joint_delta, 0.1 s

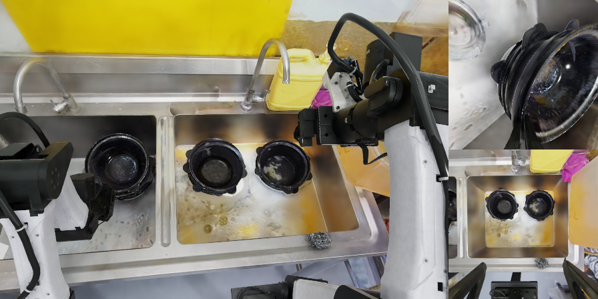R joints -13 79 98 -85 -6 -11, 278 -275 563, 44 1 -90, -1 -100 -1, 92. L joints 0 133 30 54 9 -79, 362 205 144, 65 -15 -74, 72 -18 67, 3. Camera -17 -1 1000, 51 -16 -84, -11 -99 12

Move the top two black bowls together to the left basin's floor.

L497456530381493515497
